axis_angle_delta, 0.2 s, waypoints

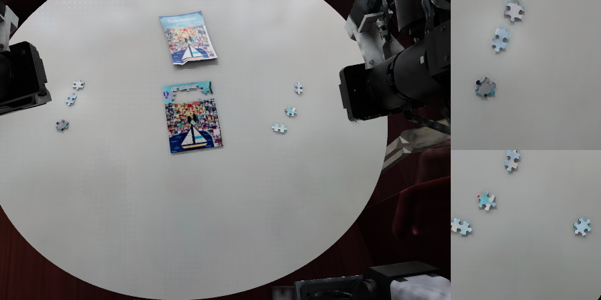R 281 -241 151, 35 -3 -93, 11 -99 7, 5. L 325 219 136, 31 -13 -94, 16 -97 19, 5. Camera 49 -6 545, 38 -8 -92, -9 -99 5

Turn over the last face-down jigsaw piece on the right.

right position: 0.7 0.0 1.6; rotation: 0.39 -0.84 -0.39 11.6; gripper: 0.5
left position: -0.1 0.8 2.4; rotation: 0.54 -0.66 -0.52 19.6; gripper: 0.5
